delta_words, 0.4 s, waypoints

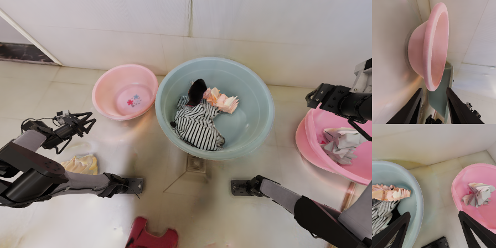R 434 354 214, 25 77 58, 92 0 -40, 91. L -473 573 261, 53 34 77, 20 -94 28, 46. Camera 728, -1 93 37, 100 1 0

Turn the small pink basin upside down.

R right 0 open 1 L right 20 down 30 away 37 tipaway 9 tipright 8 close 1
